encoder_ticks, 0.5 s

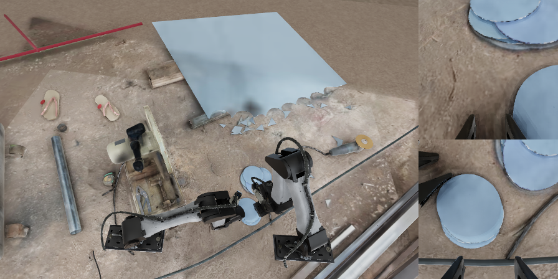R joints 26 141 24 40 0 -4, 200 -210 112, 20 11 -97, 50 -87 0, 51. L joints -70 181 85 47 -34 -27, 247 -88 15, 71 -32 -62, -46 -88 -8, 31. Camera -111 44 1224, 52 1 -85, 5 -100 2
2345,3654,2323,2507,2042,2006,51,1253,4103,3013,2581,1660,1742,31

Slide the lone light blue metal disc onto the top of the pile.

2345,3654,2323,2507,2042,2006,50,1223,4117,3041,2559,1709,1726,32
